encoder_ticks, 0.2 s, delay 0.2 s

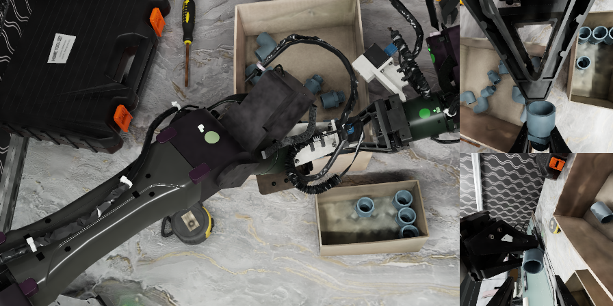R joints 18 101 65 -32 -74 8, 283 -45 176, -20 95 -25, 28 -19 -94, 42. L joints -47 90 74 -44 2 33, 267 15 169, 32 -37 -87, -94 -22 -25, 23. Camera -1 -5 868, 35 16 -92, 6 -99 -15
2251,3199,2784,1685,1206,2141,42,1519,3077,2885,1551,2069,2425,23

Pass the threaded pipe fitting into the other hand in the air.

2311,3165,2679,1982,1238,2378,43,1519,3077,2885,1551,2069,2425,12
